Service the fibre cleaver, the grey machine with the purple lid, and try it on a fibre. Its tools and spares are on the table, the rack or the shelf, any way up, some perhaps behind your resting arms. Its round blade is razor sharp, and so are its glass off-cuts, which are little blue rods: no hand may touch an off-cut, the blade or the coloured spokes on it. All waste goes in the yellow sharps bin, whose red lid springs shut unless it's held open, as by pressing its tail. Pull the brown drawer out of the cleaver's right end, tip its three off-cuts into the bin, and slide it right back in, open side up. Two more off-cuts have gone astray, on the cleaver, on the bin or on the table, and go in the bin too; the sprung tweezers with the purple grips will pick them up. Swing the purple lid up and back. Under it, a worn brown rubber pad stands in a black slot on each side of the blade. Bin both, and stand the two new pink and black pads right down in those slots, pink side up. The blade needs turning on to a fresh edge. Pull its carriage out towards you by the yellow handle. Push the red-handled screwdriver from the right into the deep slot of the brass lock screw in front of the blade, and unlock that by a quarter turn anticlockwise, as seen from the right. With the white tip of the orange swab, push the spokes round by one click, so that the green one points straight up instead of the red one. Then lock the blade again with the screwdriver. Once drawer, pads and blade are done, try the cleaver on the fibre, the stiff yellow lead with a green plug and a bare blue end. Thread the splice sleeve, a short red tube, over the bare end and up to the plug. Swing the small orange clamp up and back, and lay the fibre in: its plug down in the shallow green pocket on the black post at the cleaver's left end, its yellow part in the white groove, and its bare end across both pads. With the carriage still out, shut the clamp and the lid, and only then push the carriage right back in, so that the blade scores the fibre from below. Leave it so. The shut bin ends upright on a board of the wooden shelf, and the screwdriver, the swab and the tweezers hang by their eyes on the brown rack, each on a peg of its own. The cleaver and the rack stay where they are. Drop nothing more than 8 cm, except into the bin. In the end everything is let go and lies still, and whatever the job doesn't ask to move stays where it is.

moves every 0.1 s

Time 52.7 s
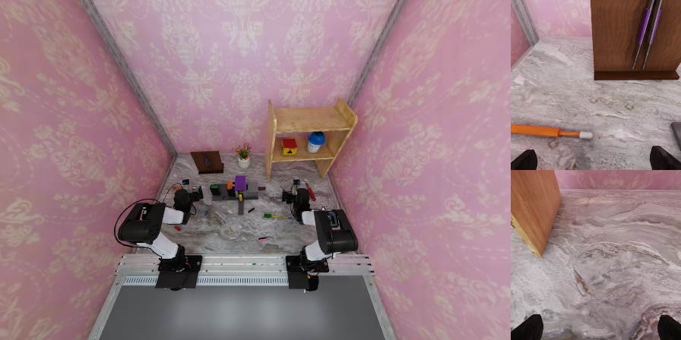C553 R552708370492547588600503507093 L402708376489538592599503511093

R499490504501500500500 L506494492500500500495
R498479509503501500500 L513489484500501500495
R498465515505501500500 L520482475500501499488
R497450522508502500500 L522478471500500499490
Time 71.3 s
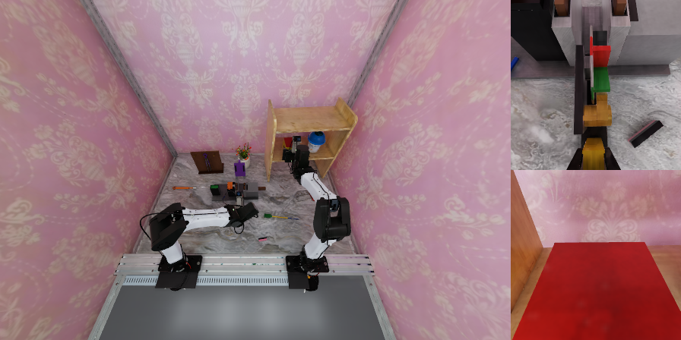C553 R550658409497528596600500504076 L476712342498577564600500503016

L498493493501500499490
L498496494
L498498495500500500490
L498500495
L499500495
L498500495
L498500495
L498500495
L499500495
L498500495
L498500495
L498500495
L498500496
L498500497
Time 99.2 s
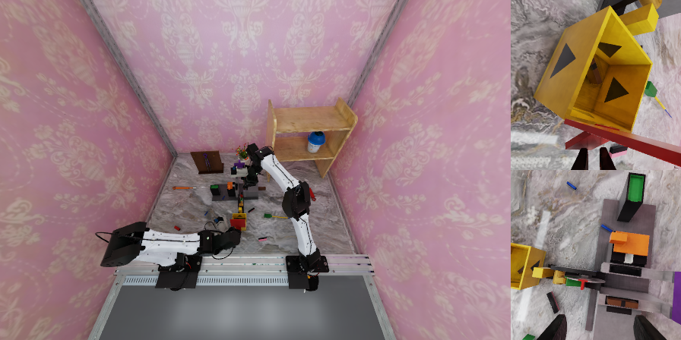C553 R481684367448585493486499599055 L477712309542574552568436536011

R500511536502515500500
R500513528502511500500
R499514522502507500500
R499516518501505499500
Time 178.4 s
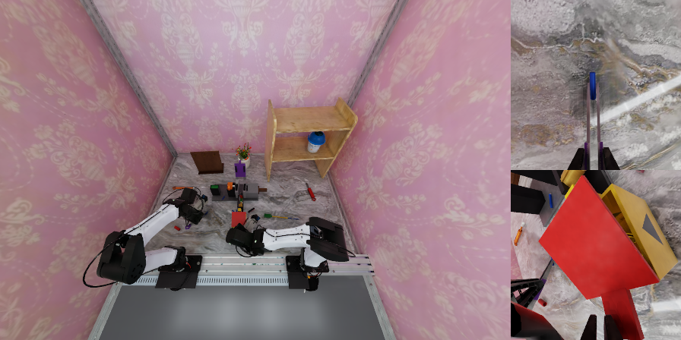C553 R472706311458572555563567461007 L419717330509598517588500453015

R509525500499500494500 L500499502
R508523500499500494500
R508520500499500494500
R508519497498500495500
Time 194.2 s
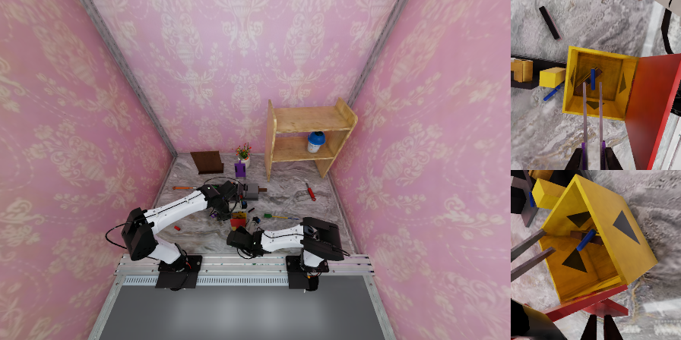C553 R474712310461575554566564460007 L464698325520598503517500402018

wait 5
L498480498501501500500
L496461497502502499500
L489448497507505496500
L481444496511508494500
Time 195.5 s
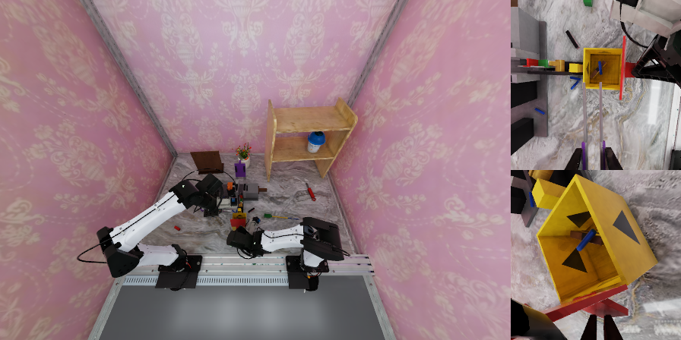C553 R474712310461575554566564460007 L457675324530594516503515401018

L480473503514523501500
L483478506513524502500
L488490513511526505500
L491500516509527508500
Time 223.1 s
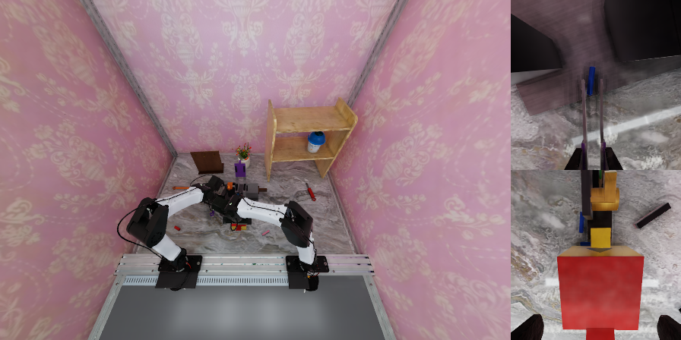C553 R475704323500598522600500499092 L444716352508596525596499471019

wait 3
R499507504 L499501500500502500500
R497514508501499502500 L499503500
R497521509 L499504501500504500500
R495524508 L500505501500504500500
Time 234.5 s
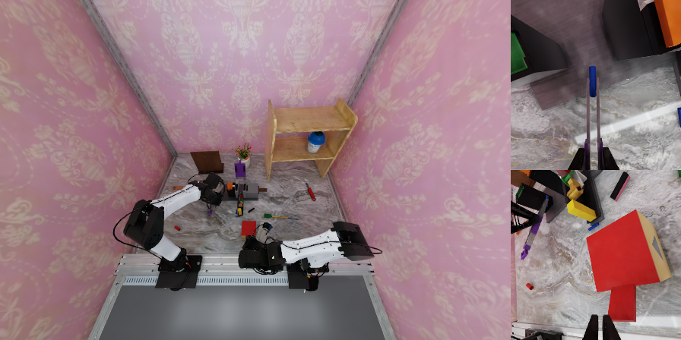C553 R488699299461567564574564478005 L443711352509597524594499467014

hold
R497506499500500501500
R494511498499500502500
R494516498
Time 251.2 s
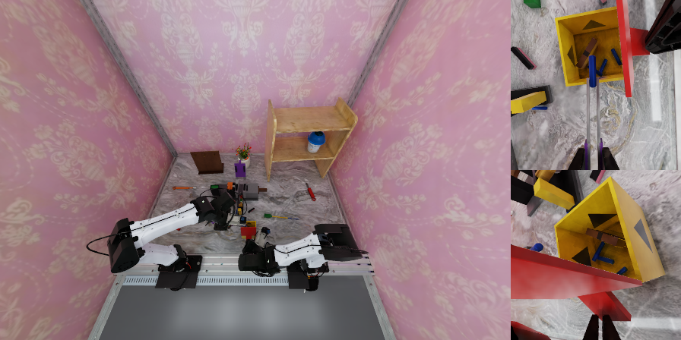C553 R487712298461567563574564478005 L468698315528596507488511401014

L520487504492499513500
L515490502492500513500
L511491501494500511500
L504496499496500507500
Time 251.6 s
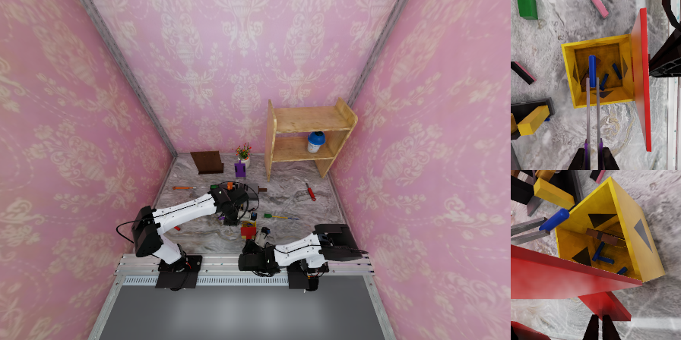C553 R487712298461567563574564478005 L476696317518598499487502401014

L498501498498500505500
L496503498499500503500
L498505500
L498507500
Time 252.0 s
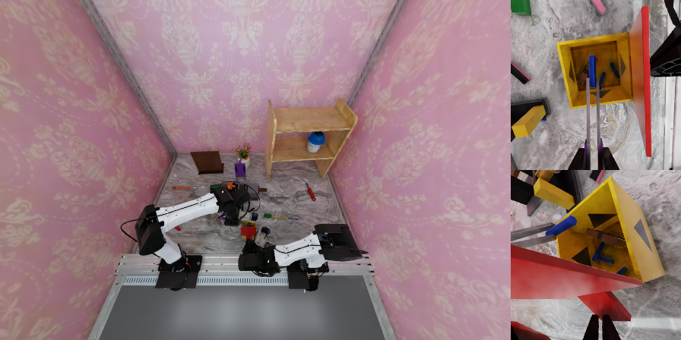C553 R487712298461567563574564478005 L475697317515599497487499401014

L498509500
L499508501
L501505502
L502502502
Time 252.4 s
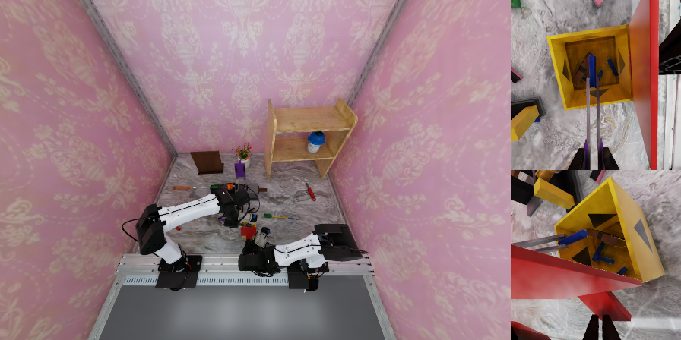C553 R487712298461567563574564478005 L474700316514599497487498401014

L501500502
hold
hold
hold
L500500501501500501504
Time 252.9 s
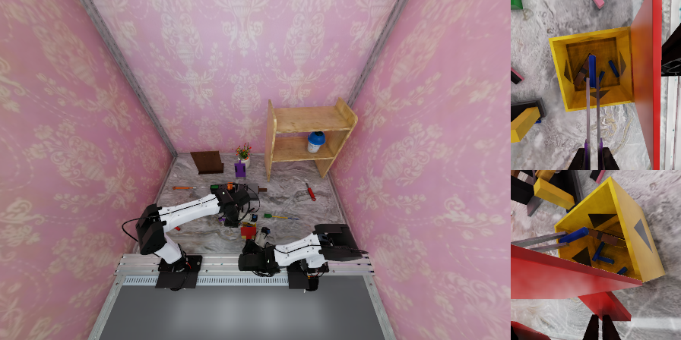C553 R487712298461567563574564478005 L475700316514599497487499401015

hold
hold
hold
hold
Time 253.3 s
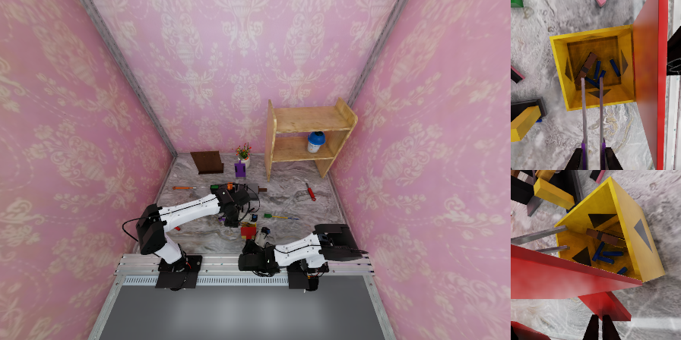C553 R487712298461567563574564478005 L475700317513599498487499401018

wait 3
L501498501
L501498501
L501498501
L501498501
L502498501
L501498501
L501498501
hold
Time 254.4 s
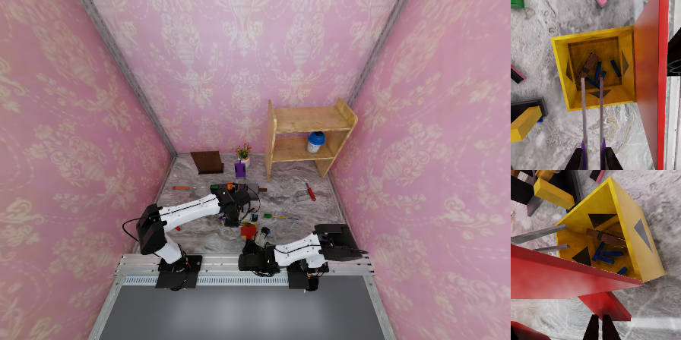C553 R487712298461567563574564478005 L475700317513599498487500401018

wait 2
L499480500501499498500
L498460499502497497500
L488468498502489497500
L476484494501481498500
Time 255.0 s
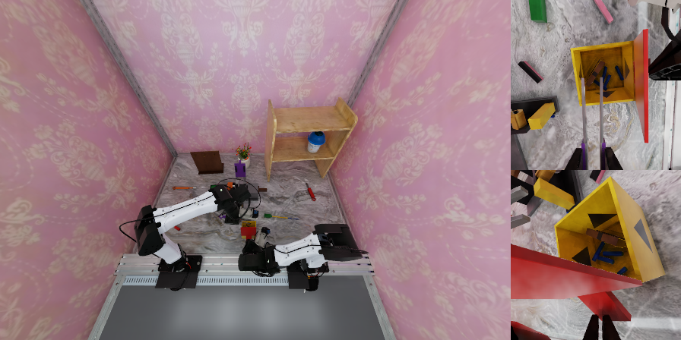C553 R487712298461567563574564478005 L476692318518598502492503400018

L466504488499476500500
L465516486498475502500
L470517490499474501500
L476514495500474500500
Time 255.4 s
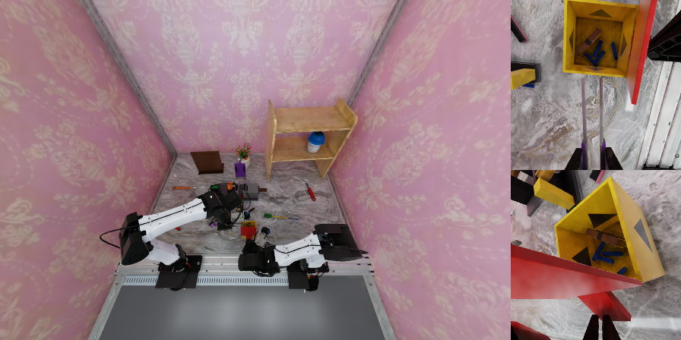C553 R487712298461567563574564478005 L466695313515599503513501401018

L480511499502472498500
L482510501502471497500
L484510503502470497500
L486509505503470497500
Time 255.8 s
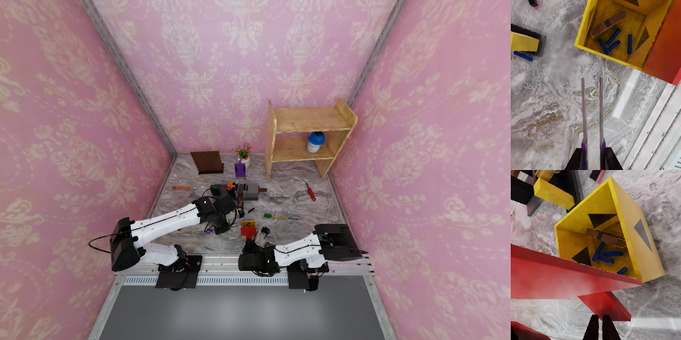C553 R487712298461567563574564478005 L461698311515599507538501408018

L488510508503470497500
L489510509503470497500
L492510511503470497500
L494510512503470497500
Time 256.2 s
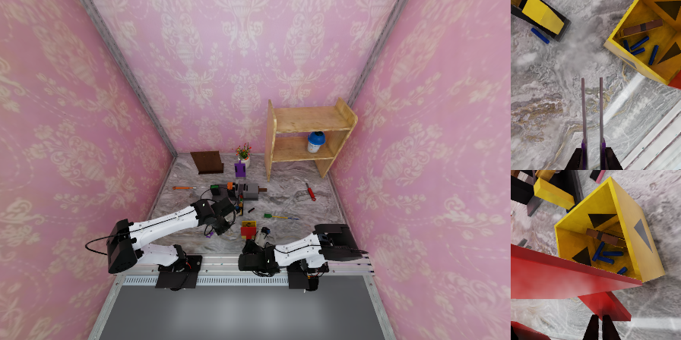C553 R487712298461567563574564478005 L459701313514598513561501421018

L496510514503470497500
L497512516503470498500
L500513518503470498500
L501515520502469499500
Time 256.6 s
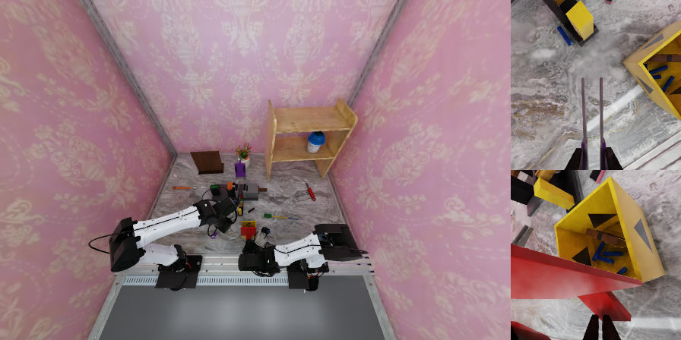C553 R487712298461567563574564478005 L460703317513598518580501440018

L503514522502469499500
L505512524503469498500
L510509528504469497500
L512506529505471497500
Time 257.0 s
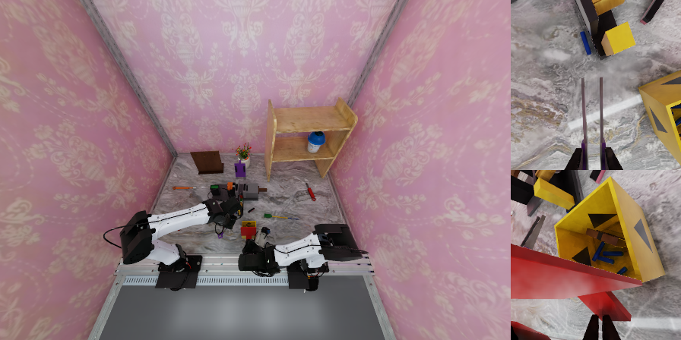C553 R487712298461567563574564478005 L463708322507598520593501464018

L509504525505477497500
L503508518505484498500
L499510512504490499500
L497513509503493501500
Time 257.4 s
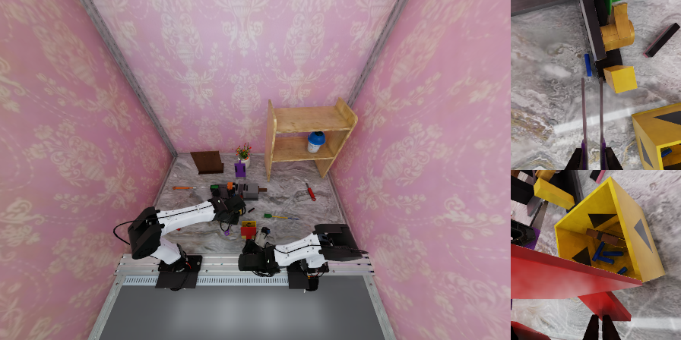C553 R487712298461567563574564478005 L467710326508597524597498478018

L495516507502495502500
L493517505501495502500
L491513503501496502500
L491513503501497503500
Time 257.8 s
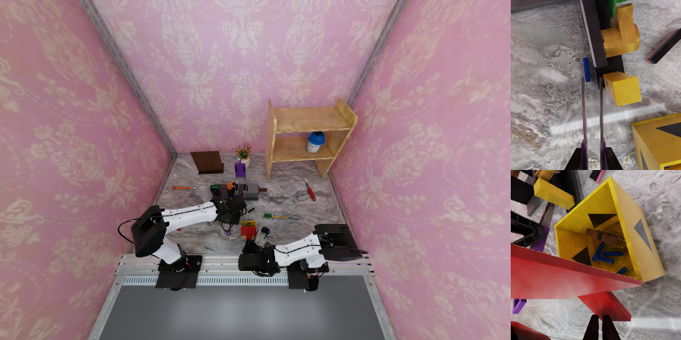C553 R487712298461567563574564478005 L468712327508597524598497480018

L492513502501498503500
L492516502501498503500
L491514501501498503500
L491511501501498503500
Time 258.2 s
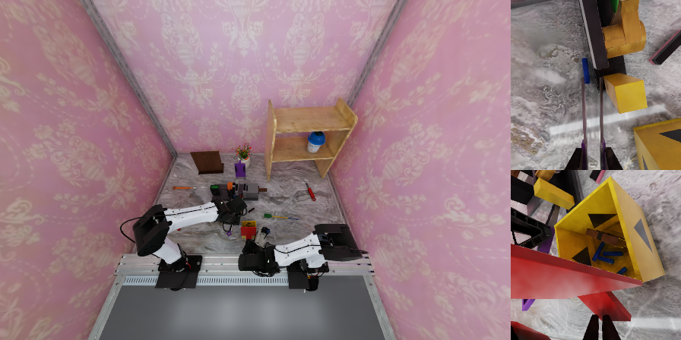C553 R487712298461567563574564478005 L468715327507597524598497481018

L491508502501498503500
L491507501501499503500
L490507501501499503500
L490507501501499503500
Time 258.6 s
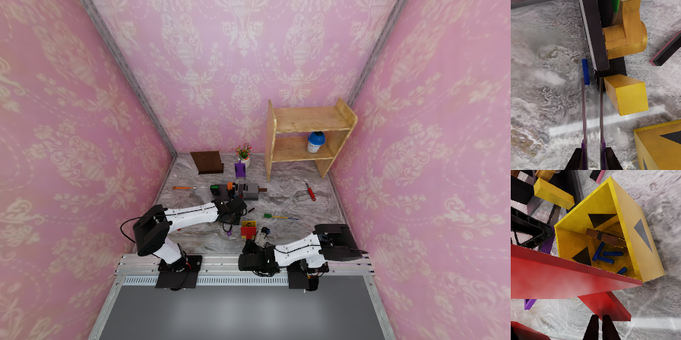C553 R487712298461567563574564478005 L468715327507597525598498481018

L491506501501499503500
L494503502
L498501502
hold
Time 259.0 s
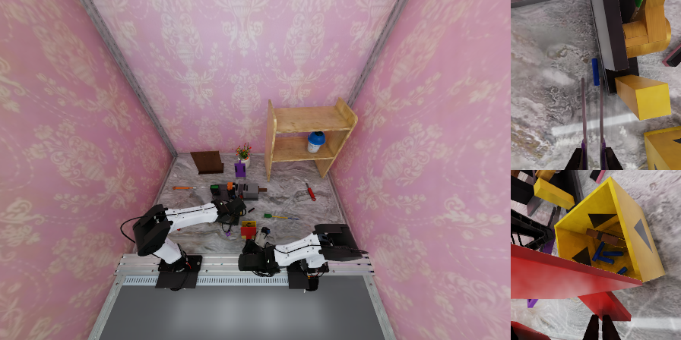C553 R487712298461567563574564478005 L466716328505596526598500482018

hold
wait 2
L500502499
L502504499
L502506500
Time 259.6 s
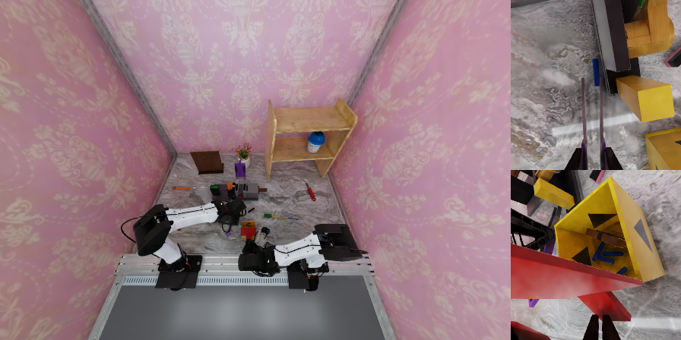C553 R487712298461567563574564478005 L466717328505596526598500482018

L502506500
L502506499
L502505500
L502506499
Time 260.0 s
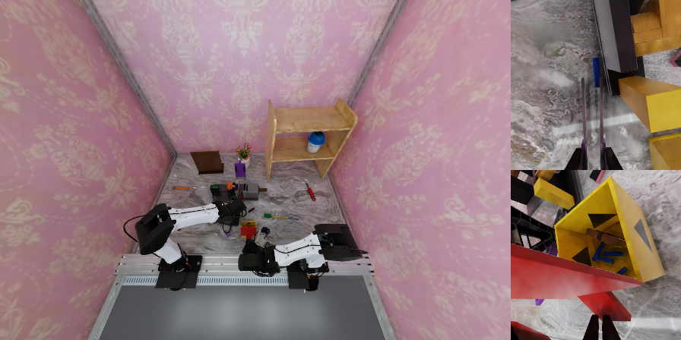C553 R487712298461567563574564478005 L466719327504597526598500482018

L502506499
L502504499
L502502499
L503500500
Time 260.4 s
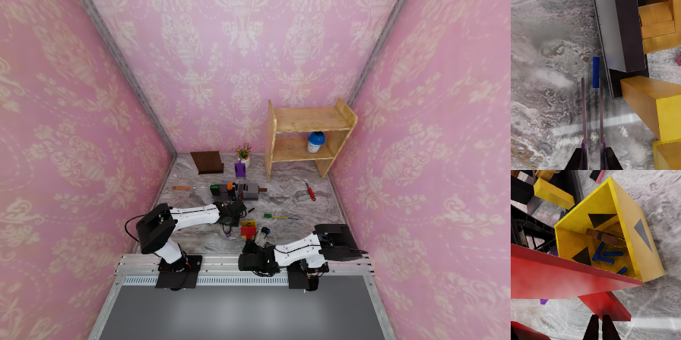C553 R487712298461567563574564478005 L466721327504597526598500482018

L502499500
L502499499
L502499499
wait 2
L501500500
L501501500
L501501500500500500494
L501501500500500500494
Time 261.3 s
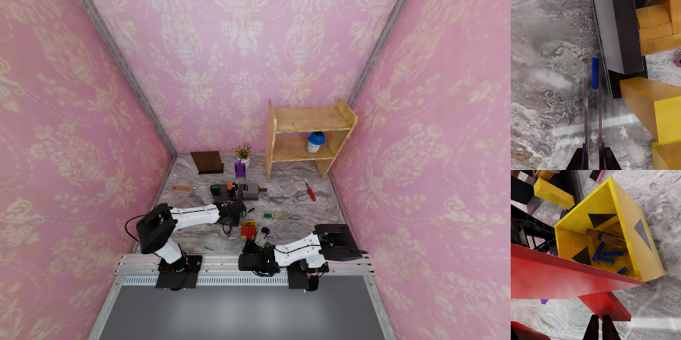C553 R487712298461567563574564478005 L466721328505596526598500482016

L500501500500500500495
hold
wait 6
L498486499
L497471498501500499500
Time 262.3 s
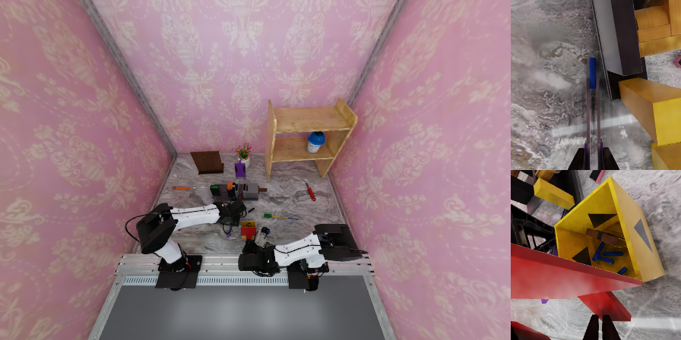C553 R487712298461567563574564478005 L466720327504597526598500482015

L497463498502500497500
L499457499503500495500
L500467501503500496500
L500479500
